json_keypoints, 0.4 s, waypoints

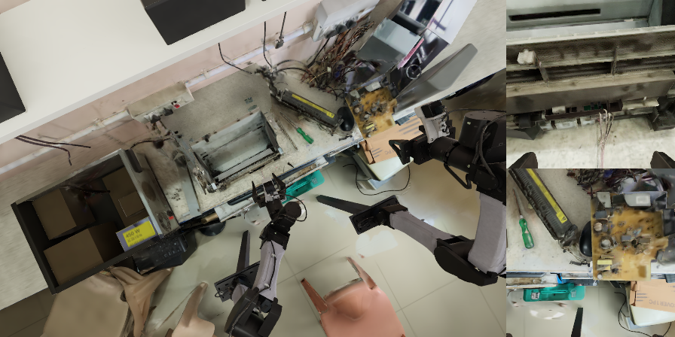R 276 -358 326, 51 -3 -86, -2 -100 2, 92. L 334 51 93, 90 -7 -43, -9 -100 -2, 79. Camera 355 87 959, 4 -2 -100, -44 -90 0
{"right": {"points": [214.4, -354.6, 429.3, 276.5, -302.2, 324.8, 274.7, -414.1, 327.5]}, "left": {"points": [225.9, 59.6, 144.8, 329.3, 1.7, 91.6, 337.9, 100.7, 93.6]}}

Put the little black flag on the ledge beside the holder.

{"right": {"points": [214.3, -354.6, 429.4, 276.5, -302.1, 325.0, 274.7, -414.1, 327.7]}, "left": {"points": [212.6, 71.1, 145.6, 286.9, -20.8, 91.3, 331.9, 68.8, 93.9]}}
